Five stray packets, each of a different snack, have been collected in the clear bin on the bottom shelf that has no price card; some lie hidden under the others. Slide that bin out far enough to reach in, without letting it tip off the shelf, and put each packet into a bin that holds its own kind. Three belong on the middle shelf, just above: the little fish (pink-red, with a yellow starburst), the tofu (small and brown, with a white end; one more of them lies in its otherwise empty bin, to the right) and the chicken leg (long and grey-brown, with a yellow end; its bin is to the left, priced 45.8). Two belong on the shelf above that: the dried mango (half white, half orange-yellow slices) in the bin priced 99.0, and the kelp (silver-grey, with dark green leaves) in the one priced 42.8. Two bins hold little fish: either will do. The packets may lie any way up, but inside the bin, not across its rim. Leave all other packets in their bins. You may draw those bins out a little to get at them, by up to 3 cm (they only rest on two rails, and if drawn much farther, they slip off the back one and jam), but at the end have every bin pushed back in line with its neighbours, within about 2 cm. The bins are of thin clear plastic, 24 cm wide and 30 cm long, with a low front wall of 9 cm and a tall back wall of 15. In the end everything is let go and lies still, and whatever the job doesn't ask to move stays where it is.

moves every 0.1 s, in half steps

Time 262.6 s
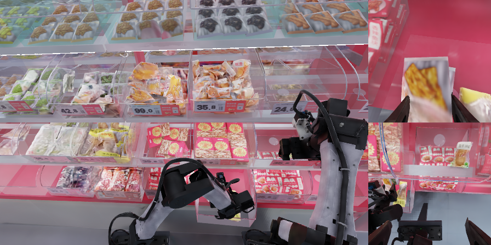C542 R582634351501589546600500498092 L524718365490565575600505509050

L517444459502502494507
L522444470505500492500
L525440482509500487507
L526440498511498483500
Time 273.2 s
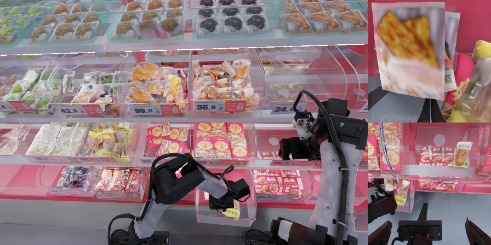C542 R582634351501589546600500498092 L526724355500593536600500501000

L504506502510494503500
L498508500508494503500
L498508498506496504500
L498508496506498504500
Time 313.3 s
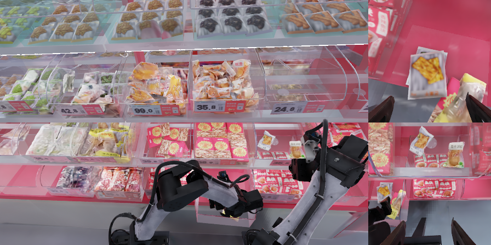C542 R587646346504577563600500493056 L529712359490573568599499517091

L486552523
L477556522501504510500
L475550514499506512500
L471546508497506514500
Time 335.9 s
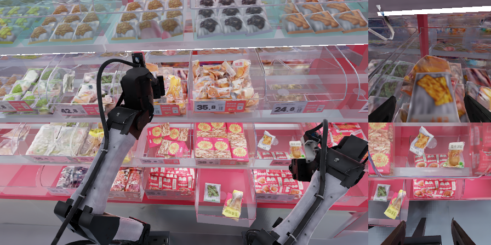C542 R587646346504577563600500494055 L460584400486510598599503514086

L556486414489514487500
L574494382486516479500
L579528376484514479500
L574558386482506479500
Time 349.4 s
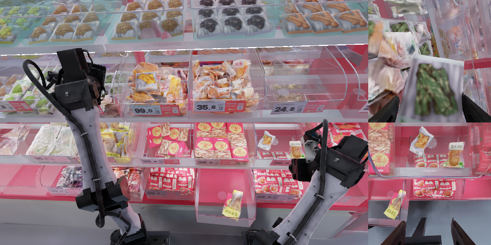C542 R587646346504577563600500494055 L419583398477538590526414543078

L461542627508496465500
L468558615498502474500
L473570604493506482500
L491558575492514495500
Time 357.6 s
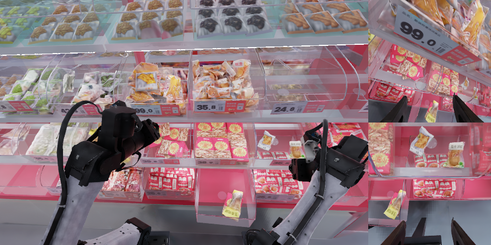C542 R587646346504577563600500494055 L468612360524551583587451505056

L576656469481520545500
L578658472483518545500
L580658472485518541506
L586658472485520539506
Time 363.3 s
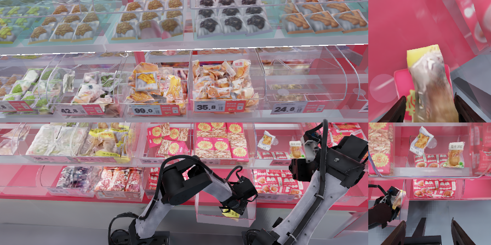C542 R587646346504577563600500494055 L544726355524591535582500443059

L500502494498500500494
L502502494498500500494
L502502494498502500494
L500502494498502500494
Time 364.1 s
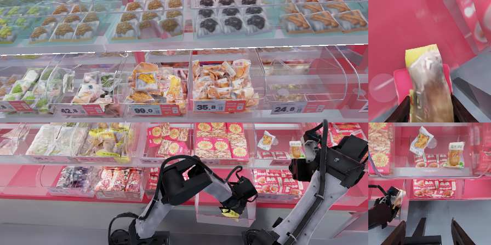C542 R587646346504577563600500494055 L544726354524591535582499443049

L500502498500500500495
L500502498500500500507
hold
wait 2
L498464500502500496500
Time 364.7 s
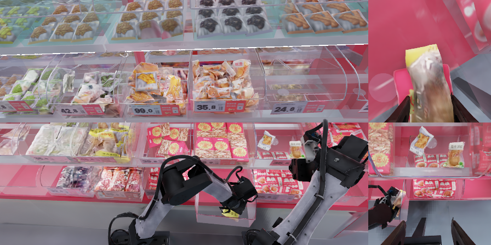C542 R587646346504577563600500494055 L544726354524591535582500443049

L498428502503500492500
L490410503502500494500
L495398508503500492500
L503412514505498490500
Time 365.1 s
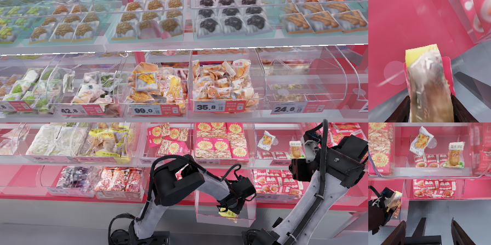C542 R587646346504577563600500494055 L540720352521592533582501443049

L501434514503500492500
L501450514504500494500
L503452516503500492500
L507452518505500492500
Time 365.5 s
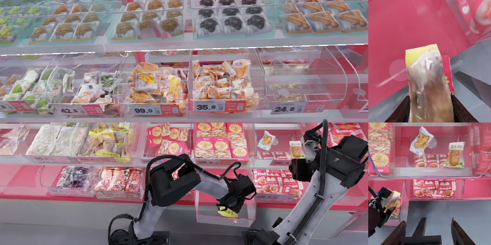C542 R587646346504577563600500494055 L539718352521592533582501443049

L507452516505500492500
L507454516505500492500
L509454517505500490500
L509456515505500492500
L507456516503500492500
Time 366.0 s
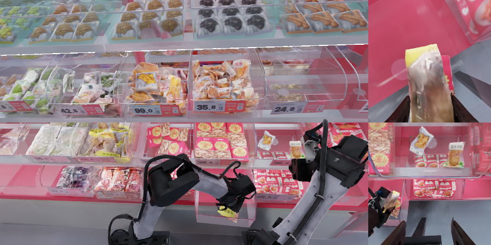C542 R587646346504577563600500494055 L539716352521592533582501443049

L509462515503500492500
L509474511504500494500
L507488510
L503496510
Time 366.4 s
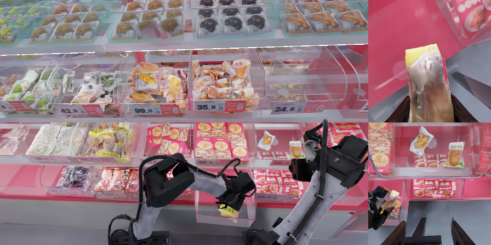C542 R587646346504577563600500494055 L540712352524591533581499442049

L503496510
L505496508
L504496506
L506496504
L506496504
L506496504
L506496504
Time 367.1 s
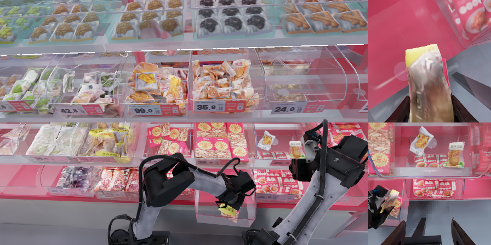C542 R587646346504577563600500494055 L540712353525591533582499442049

L504498504
hold
hold
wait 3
L495492488500502500500
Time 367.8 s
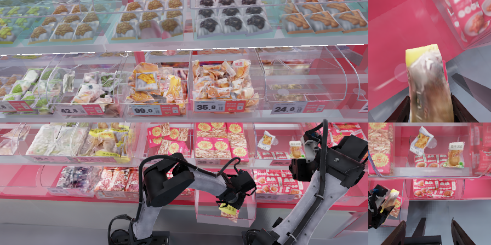C542 R587646346504577563600500494055 L540712353525591534582499442049

L490480477498504502500
L480462469498506502500
L475444466500506498500
L461418453502510498500
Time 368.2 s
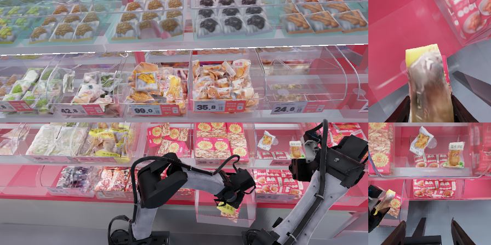C542 R587646346504577563600500494055 L537705351524591533581500442049

L438410440500514504500
L411400438501516508500
L398394443503518508500
L383394462507518508500
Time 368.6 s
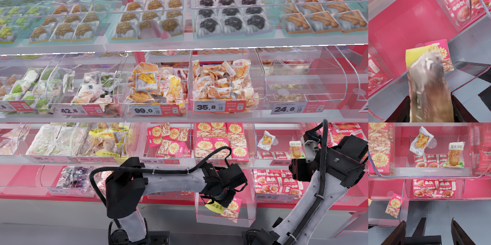C542 R587646346504577563600500494055 L523684343523592532578503437049

L374400481509518509500
L362418504513518513500
L355434522515518515500
L358440536519520515500
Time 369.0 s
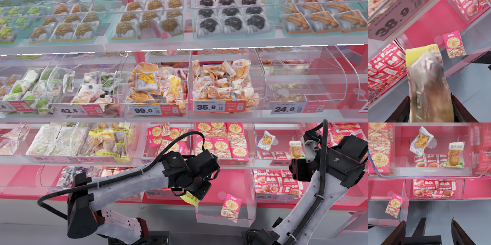C542 R587646346504577563600500494055 L500666344523590538574509434049

L360446540521522517500
L363456544522526521500
L365460544520528523500
L371466541520532525500
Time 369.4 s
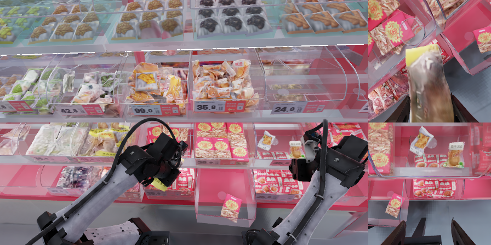C542 R587646346504577563600500494055 L474656354515586550574524437049

L381464541520536525500
L391466542520540523500
L399470545518544521500
L401472551521548519500
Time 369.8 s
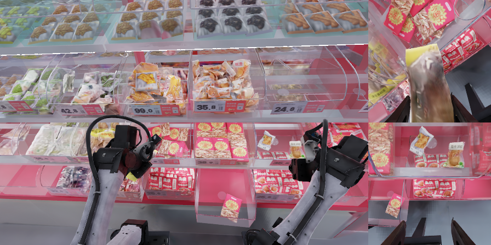C542 R587646346504577563600500494055 L448650362505582557570539439049

L400474561523550516500
L392474566531552518500
L389470570537554517500
L391470572545556519500
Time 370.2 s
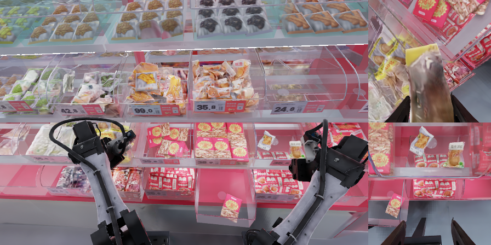C542 R587646346504577563600500494055 L422647372502575566559552438049

L393472578549558519500
L417492578551556516500
L438510581551554514500
L479532594545556511500
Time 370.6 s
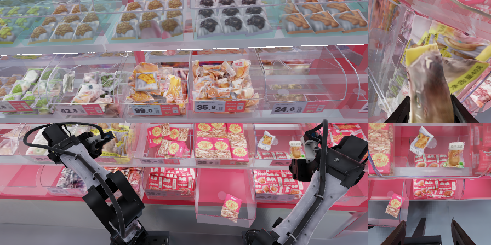C542 R587646346504577563600500494055 L401646386506558581537574444049

L505556604538556505500
L525574590526548496500
L537578574513542489500
L545548547509532489500
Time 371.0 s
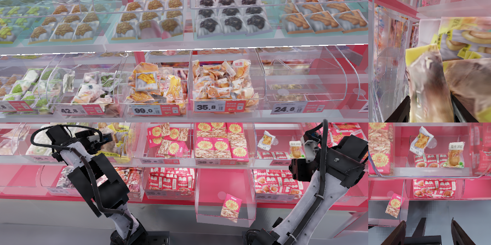C542 R587646346504577563600500494055 L397654401518547586522583450049

L546520531512526495500
L543506519510522495500
L541516513505518492500
L535520510503516490500
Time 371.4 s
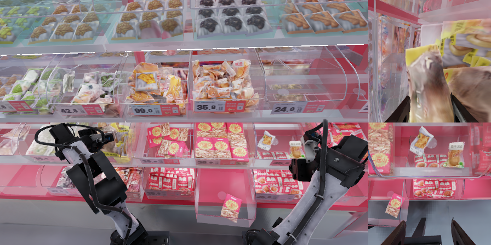C542 R587646346504577563600500494055 L399653404522544587517586452049

L532522506501514490500
L532524504499514488500
L532522504499512488500
L532522504499512488515
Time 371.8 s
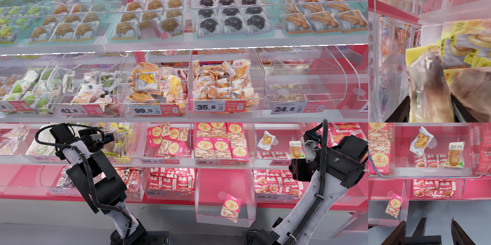C542 R587646346504577563600500494055 L399653405523543587517586453052

L532520504499512488515
L526520500499510490508
L516518499499506492500
L510514497
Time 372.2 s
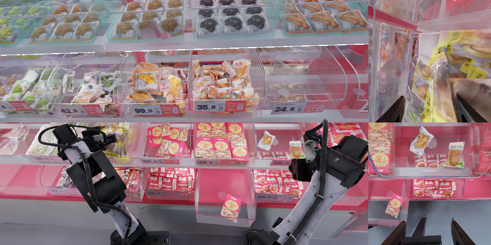C542 R587646346504577563600500494055 L402655405528542586518586452063

L504508500
L509486489506504504500
L517466481515506511500
L517466479517508511500
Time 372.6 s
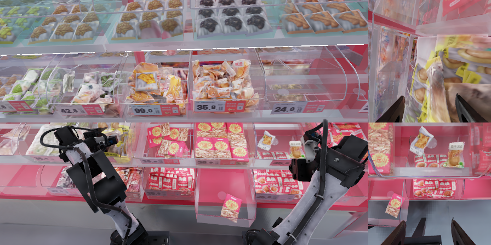C542 R587646346504577563600500494055 L405656404531540586517587453063

L513462479517506513500
L505466484513504511500
L503474484511502509500
L499476488509500507500
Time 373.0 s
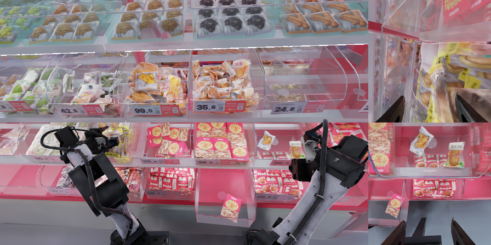C542 R587646346504577563600500494055 L407654403533537587513589457063

L495478488507498508500
L493478490505498508500
L491480491505498508500
L491478491505496508500
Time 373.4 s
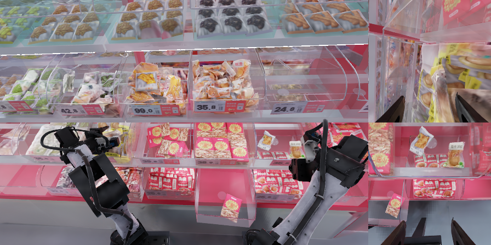C542 R587646346504577563600500494055 L407653403533536587512590458063

L491482491504496506500
L494488494
L496498498
L496502500
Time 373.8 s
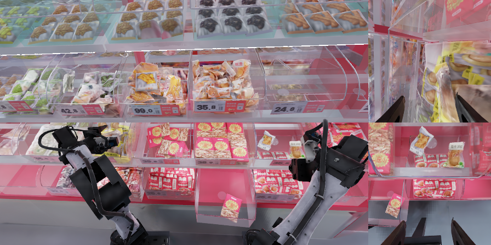C542 R587646346504577563600500494055 L407650402532535588510591460063

L496504500
L496502500
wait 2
R476514496496498502500 L509494481498494498500
R451530491494496504500 L519484463496488494500
R435552489488500507500 L545472433491478489500
R435566487483508511500 L562464413487470483500
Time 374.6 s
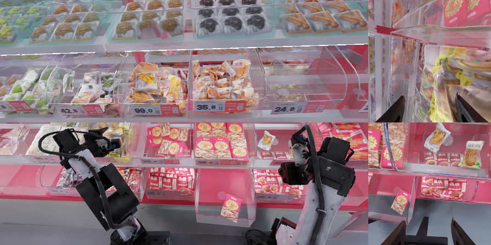C542 R577650345496578562600501504055 L412648394527537589514590459063

R443574486479518514500 L587478400478462473500
R453574487479528512500 L601494397472456466500
R459576491478534508500 L610520406463450455500
R460578495478538506500 L608534416458444449500
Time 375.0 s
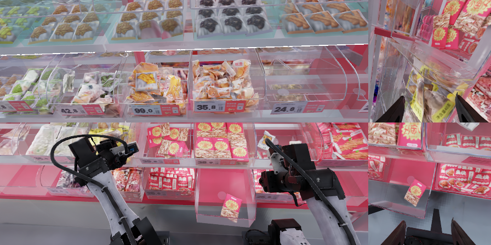C542 R563663343487585552599509510055 L432645375518546587534580451063

R456586495480544501500 L589550431456440445500
R448592498482546497500 L570556441456434445500
R440604498485550493512 L551566452456430445500
R434612501491554491512 L539564457460426447500
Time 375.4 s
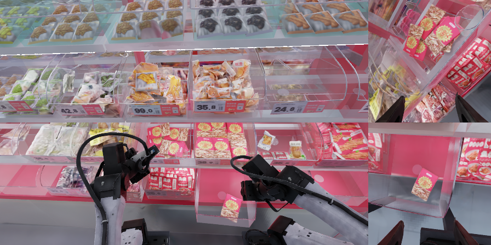C542 R548679340491591541600509503063 L452652363517561577560556443063

R440616504497556490520 L527562462464424450500
R448620508499556488515 L524560466469424452500
R470612528501552490510 L524558468472424450500
R487604545501548490500 L526558470474426448500
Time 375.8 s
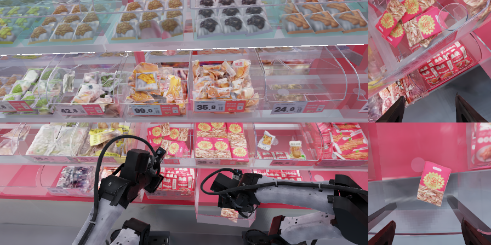C542 R536699342504593536598503481082 L461662356514572568583528452063

R512584549501538490500 L522552474477432454500
R529570548499530488500 L519548481479438457500
R537548535499520488500 L509536489484450469500
R534534526499512488500 L502530494488460477500
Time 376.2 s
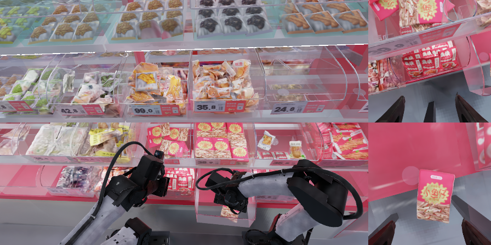C542 R536710349511594533594501467083 L465669352514576563596505473063

R527522516499506490500 L500520496493472486500
R523518512499502490500 L502518496493480492500
R521512509499500492500 L500512500496486496500
R516510505501500492500 L496510500498490500500
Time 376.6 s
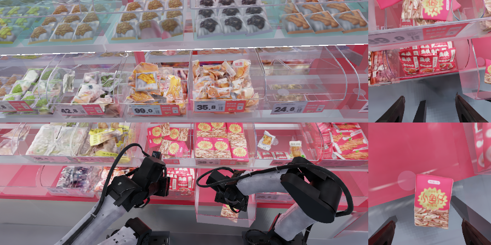C542 R538712351512594532594499465083 L466670352514577562598498481063

R516508503502500494500 L496510500498494504500
R516508501502500494500 L496508500498496504500
R516506501501500492500 L496508500
R514506501502502494500 L496508500
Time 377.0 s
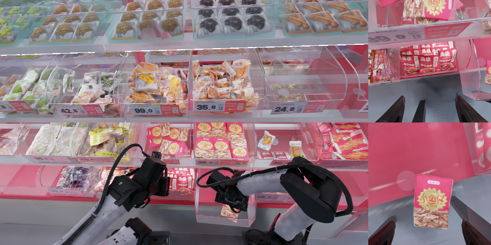C542 R538712351513594532594499466083 L465671352512577562598499483063

R512504503502502494500 L498506500
R512502503502502494500
R508500503
R506500504
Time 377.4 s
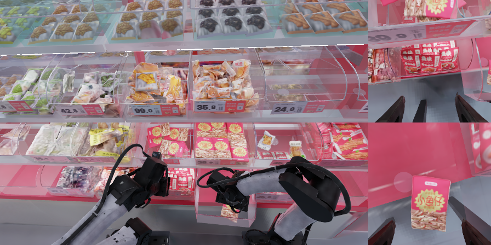C542 R539712351515594532594497465083 L465671352511578562599500483063

R504500502
hold
hold
hold
R500520500502502500500
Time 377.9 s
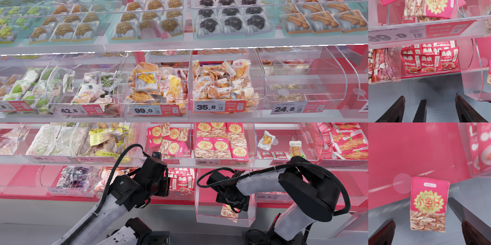C542 R539713351515593533594497465083 L465671352511578562599500483063

R500542502502504500500
R504554502502506498500
R506552500502506498500
R504542502502506500500
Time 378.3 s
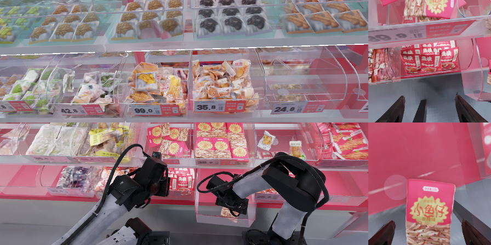C542 R540721352516593534593497464083 L465671352511578562599500483063

R504534502
R502528500
R502526500
R502522500
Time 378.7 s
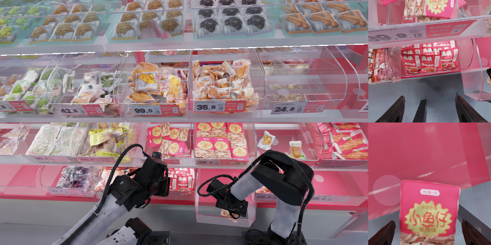C542 R540726352517593534593496463083 L465671352511578562599500483063

R502516500
R500508502
hold
R498502502500504502495
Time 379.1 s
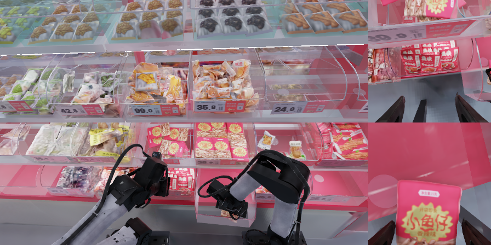C542 R540728352517593534593496463082 L465671352511578562599500483063

R498502502500504502495
R498502502500502502494
R500502500500502500494
R500502500500502500494
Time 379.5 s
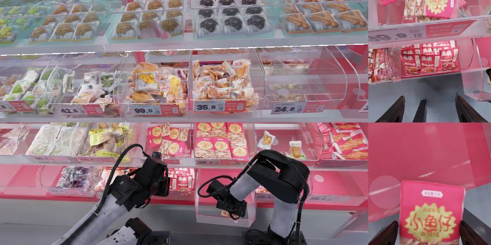C542 R540728352516593534593497463074 L465671352511578562599500483063

R502500500500502500494
R502500500500502500494
R502500498500500498494
R502500498500500498494
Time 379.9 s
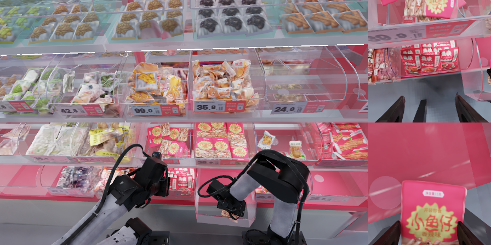C542 R540728352516593534592498462067 L465671352511578562599500483063

R500500500500500500494
R500500500500500500494
R500500500500500500495
R500500500500500500495
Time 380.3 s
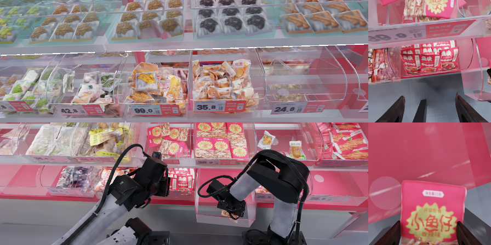C542 R540728353516593534592498462066 L465671352511578562599500483063

R484466507504498504507
R469432514507496510500
R469412512509496511500
R461406519513496515500
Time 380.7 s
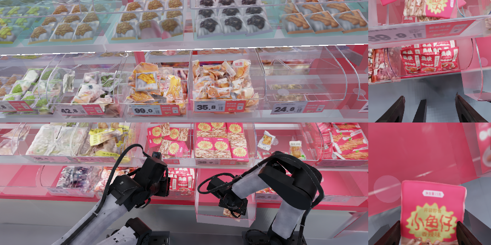C542 R541721351519593532592495461066 L465671352511578562599500483063

R472432508507498510500
R480456501502498504500
R480468507504498506500
R477470514507500510500
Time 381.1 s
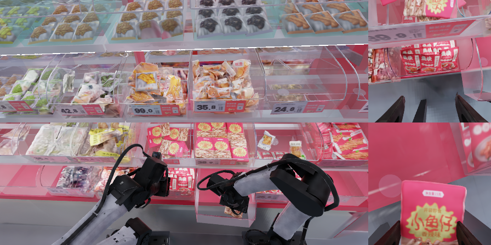C542 R542716350521593530592492461066 L465671352511578562599500483063

R475472516509498511500
R475474516509498511500
R475476514507498510500
R475478514507498510500
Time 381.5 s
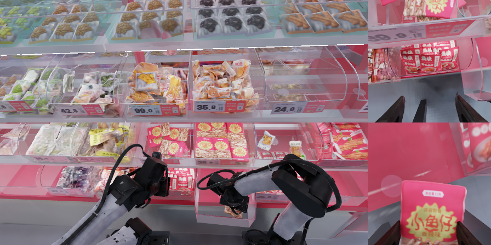C542 R542715350521593531592492461066 L465671352511578562599500483063

R475478514507498510500
R477480514507498510500
R481482511507498508500
R488490505504498506500
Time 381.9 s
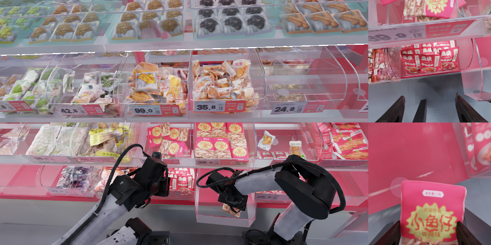C542 R540713352518593533592496461066 L465671352511578562599500483063

R492496501
R496498498
hold
hold
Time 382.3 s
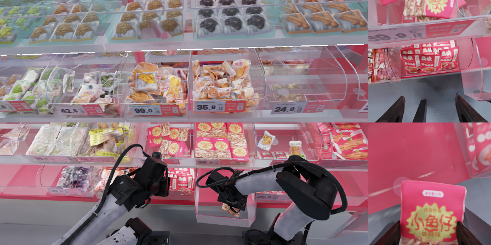C542 R540713352517593534592497461066 L465671352511578562599500483063

hold
R506494494506492494500
R513488489511486487500
R516474493519478483500
R522468494525474478500
